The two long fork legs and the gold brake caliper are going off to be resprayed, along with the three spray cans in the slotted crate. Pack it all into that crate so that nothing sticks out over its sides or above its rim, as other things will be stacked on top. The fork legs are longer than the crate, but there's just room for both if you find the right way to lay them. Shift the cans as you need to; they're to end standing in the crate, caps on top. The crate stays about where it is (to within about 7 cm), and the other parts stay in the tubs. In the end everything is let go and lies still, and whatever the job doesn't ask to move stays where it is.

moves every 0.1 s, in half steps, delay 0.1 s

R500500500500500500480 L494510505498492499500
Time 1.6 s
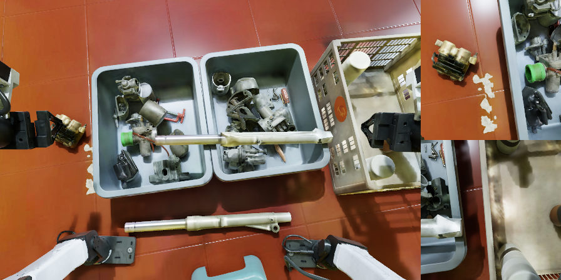C574 R587625295500590544600501499092 L410624297502589545600498499092

R500500500500500500480 L491522508496482499500
R505502512500498500491 L483536516495470496500
R507504525500494500500 L477544520493460496500
R512508543501490498500 L475552522491452495500
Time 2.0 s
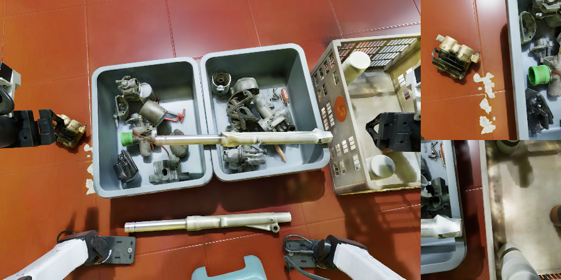C574 R587626296500590543600501499072 L408628298499590543600497508092

R518502558505488497500 L475554522491450495500
R523496569509484498500 L475554522491448495500
R525490576511482497500 L473552521493446496500
R524490580511480497500 L473552521493446496500
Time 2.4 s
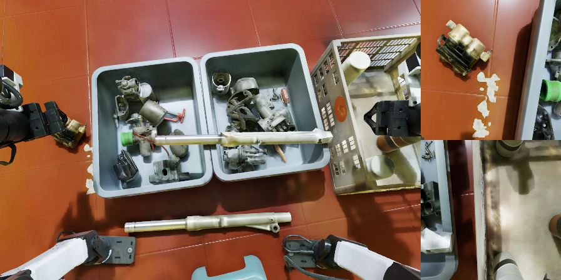C574 R591630305498592540600500505072 L404639302491593536594496534092

R524490582511478497500 L473552521490446497500
R523490584511478497500 L475554522490446497500
R525490585513478498500 L474554524492446498500
R525490585513478498500 L473554521492444498500
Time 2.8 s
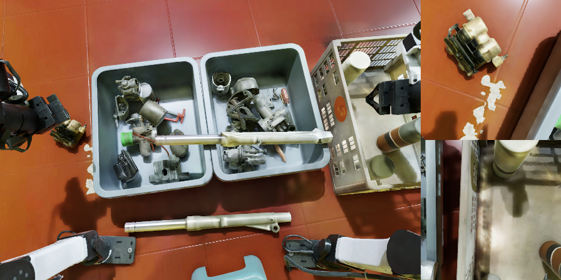C574 R594632316495591540599500513072 L400647305486595528584496554092

R525492585513478498500 L473552521494444498500
R522492580511480497500 L473550519494448498500
R519492568511482499500 L476544516494454498500
R517490555509484498500 L477536514496460501500
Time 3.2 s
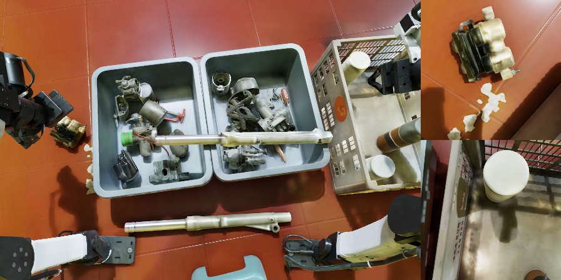C574 R598634329492591542597498522072 L397656308483597518568498573092

R511486534508488500500 L484520512499472502500
R510486530508490500500 L484514512501476502500
R509486528508492500500 L484510512501478502500
R510488530508492500500 L484514512499478502500
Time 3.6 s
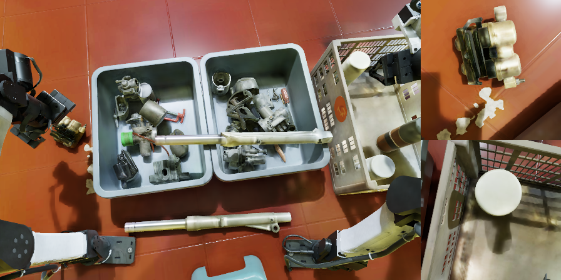C574 R600635335491590542596497527072 L396660310482597513558500581092

R509490528506494500500 L484512512501480502500
R507490525506494500500 L481506513501482502500
R508490523506494500500 L481504513503482505500
R508490523506494502500 L481504513501484504500
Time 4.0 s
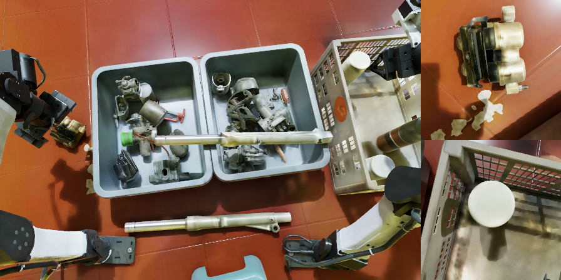C574 R601635338490590542595496530072 L395664310481598509551502586092

R506490523506494502500 L483500514503486503500
R506492516506496502500 L485494514505488504500
R503490511506496502500 L485490514507492504500
R502488507508498502500 L487488515507494504500
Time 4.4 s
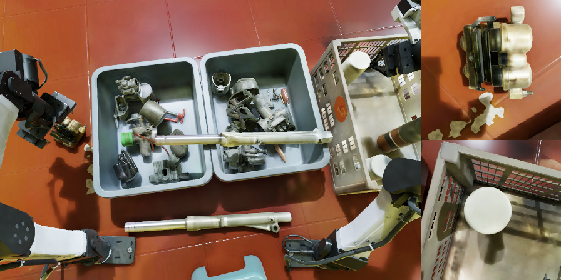C574 R602636340489590542595496531072 L395665310481598507548503588092

R504488507508498502500 L487488515505494506500
R503490505506498502500 L488488513505494506500
R503490505 L487488515505496506500
R501490504 L490488514505496504500
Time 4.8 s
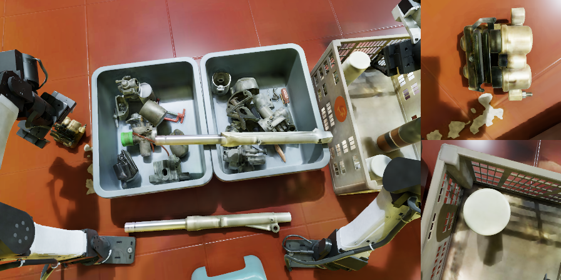C574 R602635341489590543595496532072 L394666310481598507547503588092

R501490504 L490488514505496504500
R501490504 L490488514505496504500
R501490504 L490488514505496504500
R501490504 L490488514505496504500
R501490504 L490488512505498504500
R501490504 L491492508
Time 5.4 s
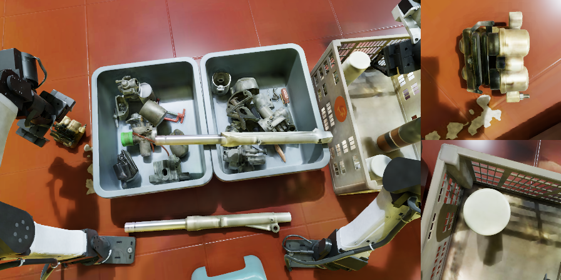C574 R602635341489590543595496532072 L394665311481598508546502589092

R501490504 L494496505
R501490504 L496496505
R501490504 L496496505
R503490505 L496496505
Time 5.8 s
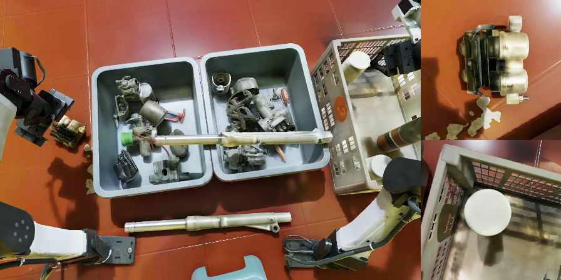C574 R602635341489590543595497532072 L393664311480598508546502589092

R501494502 L496496505
L496496505
L497496503
hold
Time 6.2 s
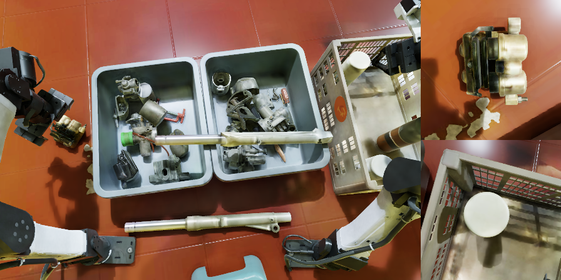C574 R602634341488589544595496532072 L393664312480598509545502589092

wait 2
R498526514498500501507 L493526504500498500500
R493552525493500502507 L485552508
R488580532489500503500 L481582501
R484598533482500505500 L486604485488498499500
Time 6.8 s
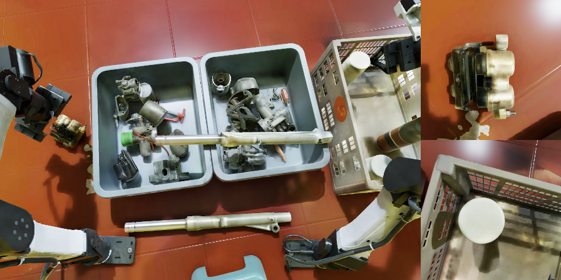C574 R603636344489588546595495532078 L391666316478597514544497590092

R478598531482500505500 L489602482486500498500
R478574525487502502500 L494576479488500497500
R480562517489502501500 L496566480488502497500
R483552516492504500500 L497560482490502497500
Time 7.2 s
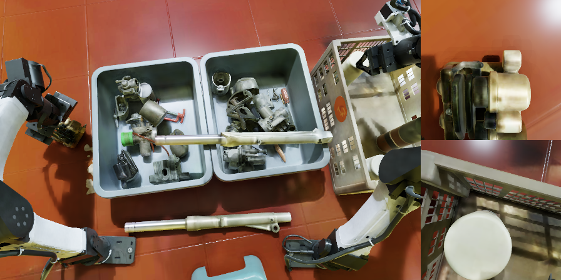C574 R602649349486591540594500534078 L387679317478597512542498591092

R485554514492504500500 L499562481490504497500
R485556510492504500500 L502558478488504497500
R485552508492502500500 L502548478488504497500
R486544504492502500500 L504542478490504497500
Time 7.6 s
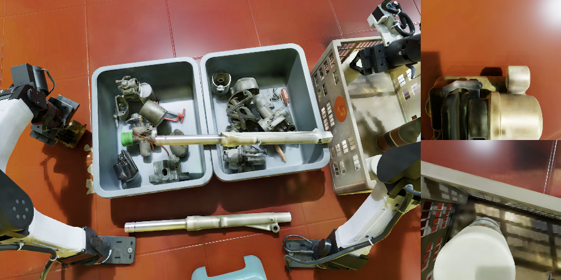C574 R601654351486591540594500533078 L386685317477597512542498591092

R486536504492502498500 L504540478490504497500
R486538504492502498500 L505540476490504497500
R486540504492502500500 L504540478490504497500
R488540505492502500500 L505540476490504497500
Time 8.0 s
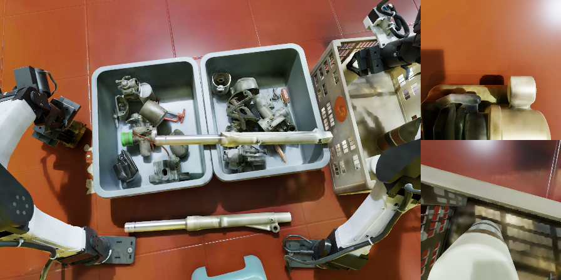C574 R600657352486591540594500533078 L385689318477597512542499591092

R489536503492504500500 L507534477491502495500
R487530500492504498500 L509534478491502495500
R488524499494502498500 L509534476489504495500
R488522499494502498500 L509534476489504495500
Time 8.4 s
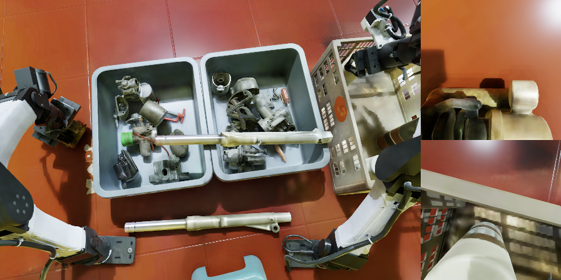C574 R600659353486591539594501533078 L385689318477596512542499591092

R490520499494502498500 L509534476491502495500
R490518499494502498500 L509534476491502495500
R490518499494502498500 L509534476489502495500
R490518499 L512534474490502493500
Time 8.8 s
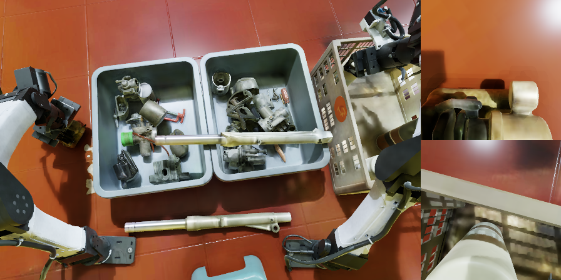C574 R600660353486591539594501533078 L384689318476596512542499591092

R490516499 L512534474490504493500
R490516499 L512534474489502495500
R492516500 L512534474489502495500
R494514498 L512534474490502493500
R494514498 L512534474490502493500
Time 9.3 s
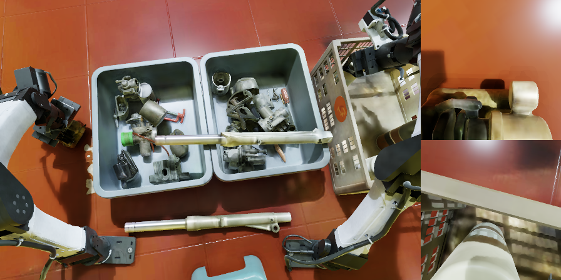C574 R599660353486591538594501533078 L384689318476596512542499591092

R494512498 L512534474489504495500
R494512498 L512534474490502493500
R494512498 L512534474490502493500
R494512498 L512534474490504493500
R494512498 L512534474490502493500
R494512498 L512534474489502495500
R497512497 L512534474489504495500
R499508498 L512534474490502493500
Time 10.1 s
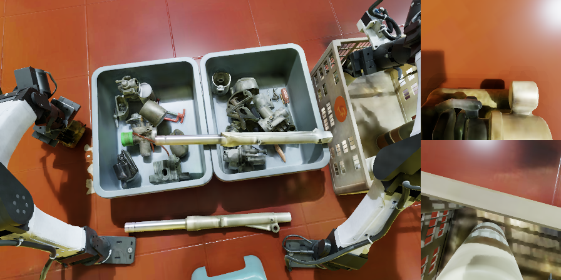C574 R599661353486592537595501533078 L384689318476596512542499591092

R500504500 L512534474490502493500
L512534474490502493500
L512534474490502493500
L512534474490504493500
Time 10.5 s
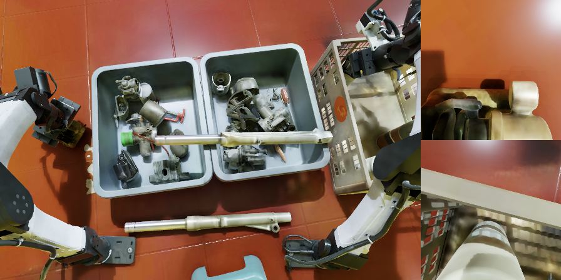C574 R599662353487592537595501532078 L384689318476596512542499591092

L512534474489502495500
L512534474489502495500
L514516473490502493500
L519496470490502493500
L519498472492502493500
L515496486497502495500
L512494493
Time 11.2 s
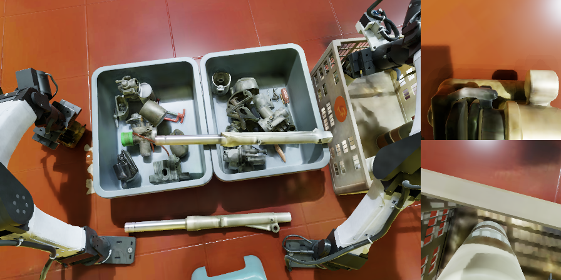C574 R599662353487592536595501532078 L385689315477597508542502591092

L512494493
L512494493
L512494493
L512494493
L512494493
L512494493
L511494493
L509494492
L507496492
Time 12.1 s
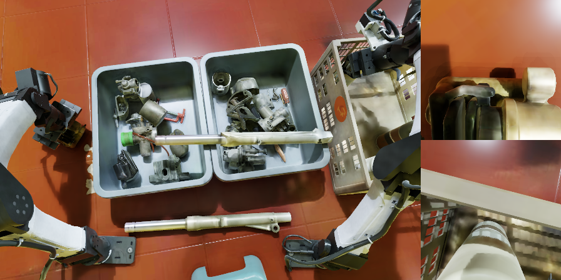C574 R599662353487592536595501532078 L386689316478597509542501591092

L505500491
L502504492
L502504494
L502504494
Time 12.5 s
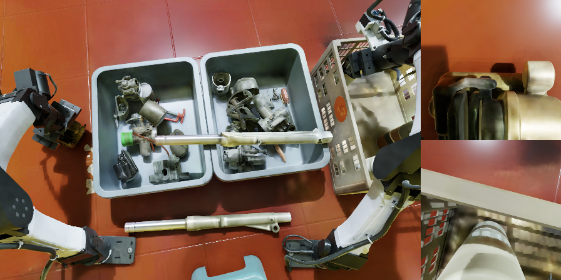C574 R599662353487592536595501532078 L386688315479597509542501591092

L501504496
L501504496
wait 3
L499508498
L498514499
L497518503
L496520507
L496518505
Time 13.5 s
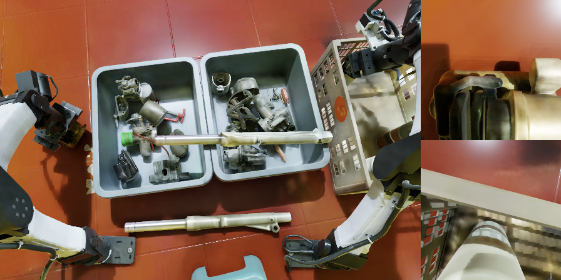C574 R599662353487592536595501532078 L386689314479597509542501591092

L498524501
L498528501
L498528501
L498526501494502500500
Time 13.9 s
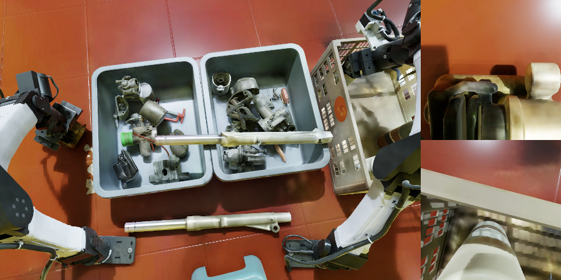C574 R599662353487592536595501532078 L386690315479597511542499591092

L498524499494502500500
L498524499494502500500
L496524499494502500500
L496524499494502500500
L498524499494502500500
L498524499494500500500
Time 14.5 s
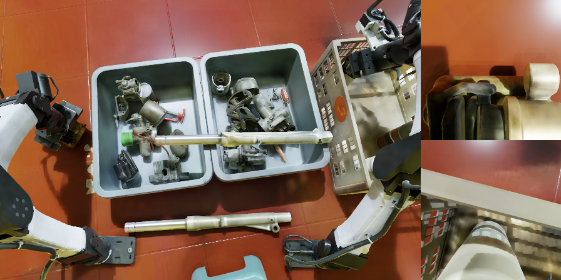C574 R599662353487592537595501532079 L386690315479597511543499590092

L498524499494500498500
L496524499
L498524499494500500500
L498524499494500500500
L496524499494500500500
L496524499
L498524499494500500500
L498524499
L496524499
L496524499
L496524499494500500500
L496524499
L498524499494500500500
L498524499
L496524499494500500500
L496524499
L496524499
L498524499494500500500
L496530499
L494536500
L494542500494500500500
L495540496492500500500
L495534494492500500500
L495530494492500498500
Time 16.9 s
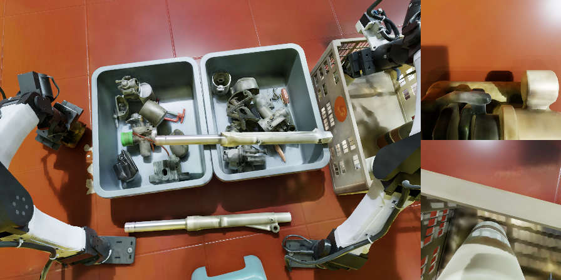C574 R599662353487592537595501532079 L386691316478597512543499590092

L495530494492500498500
L495530494492500498500
L495530494492500498500
L495530494492500498500
L497530495492500498500
R500500500500500500466 L497530495492500498460
R501500498500500500466 L497530495492500498460
R501500498500500500484 L501532496493502496460
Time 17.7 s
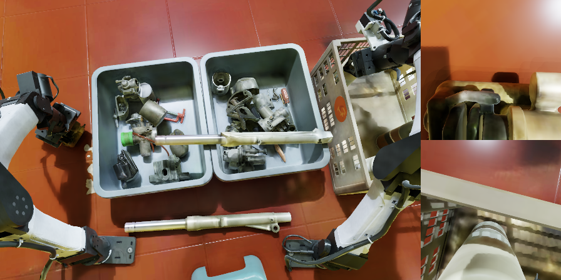C574 R599662353487592537595501532058 L385691316477597511543500590074

R501502498500500500490 L504532495493502496460
R501502498500500500490 L504532495493502496460
R501502498500500500490 L504532495493500496490
L504532495493500496490
L504532495493500496490
